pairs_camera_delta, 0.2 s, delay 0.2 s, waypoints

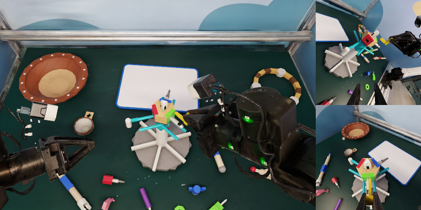R 71 27 504, -60 -25 76, 72 -57 39, 9. L -154 87 503, 85 -24 47, 49 4 -87, 23. Camera 703, 1 -54 -84

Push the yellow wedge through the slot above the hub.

R: position x=-5 y=-4 z=-5 rotation rx=+1.3 ry=-0.6 rz=-0.1 grip=-9 | L: position x=+1 y=+0 z=-1 rotation rx=+0.1 ry=+0.6 rz=+0.6 grip=+1
